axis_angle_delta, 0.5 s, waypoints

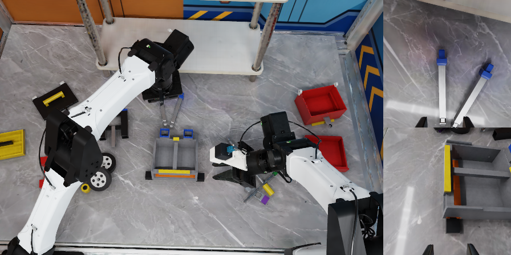R 229 -118 78, -1 80 -60, 100 -1 -2, 31. L 445 35 84, 26 3 -97, 20 -98 2, 32. Camera -43 -40 890, 43 -1 -90, 2 -100 2

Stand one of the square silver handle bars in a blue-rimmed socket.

right position: 0.0 0.0 0.0; gripper: 3.2
left position: 0.1 0.5 -0.7; rotation: 0.85 -0.13 0.51 1.9
